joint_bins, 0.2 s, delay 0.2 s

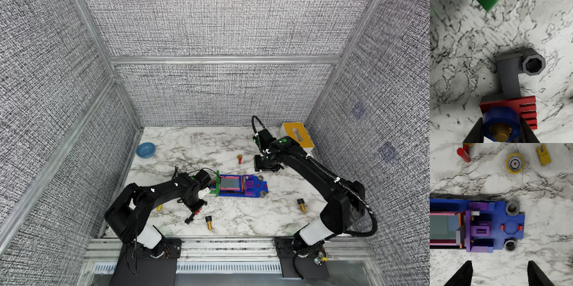R joints 28 91 82 -68 7 27, 302 -166 181, 26 0 -96, 0 -100 0, 53. L joints -40 87 46 -49 -1 5, 176 161 33, 0 2 -100, -70 -71 -1, 32. Camera -138 52 897, 64 0 -77, 0 -100 -1

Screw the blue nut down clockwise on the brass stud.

128 128 128 128 128 128 145 128 127 126 130 128 191 74
